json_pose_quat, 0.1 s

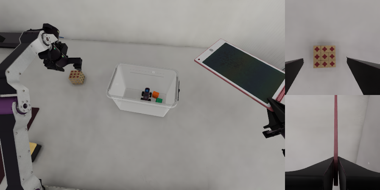R 332 -405 277, 95 30 0, 0 1 -100, 6. L 543 373 102, 28 3 -96, 10 -99 0, 87. Camera 107 -37 635, 51 5 -86, 9 -100 0
{"right": {"position": [0.332, -0.405, 0.277], "rotation": [0.572, -0.570, 0.420, -0.414], "gripper": 0.006}, "left": {"position": [0.543, 0.373, 0.102], "rotation": [0.007, -0.989, -0.052, -0.141], "gripper": 0.087}}

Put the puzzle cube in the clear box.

{"right": {"gripper": 0.000}, "left": {"position": [0.543, 0.378, 0.094], "rotation": [0.007, -0.989, -0.055, -0.137], "gripper": 0.088}}
